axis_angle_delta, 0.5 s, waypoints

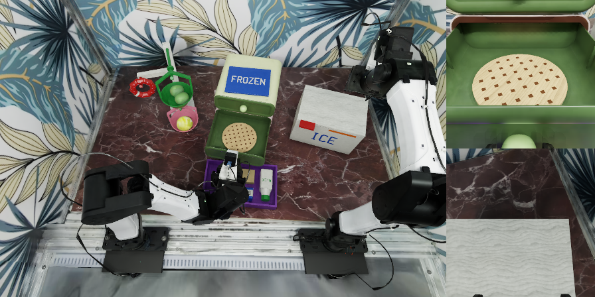R 388 -369 287, 60 -19 -77, -30 -95 -1, 50. L 222 0 114, 94 -20 -26, -21 -98 -1, 28. Camera -127 11 844, 48 3 -88, 1 -100 -2

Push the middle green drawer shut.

right position: 0.0 0.0 0.0; gripper: 5.0
left position: 0.0 0.0 0.3; rotation: -0.96 -0.26 0.08 0.5; gripper: 2.2
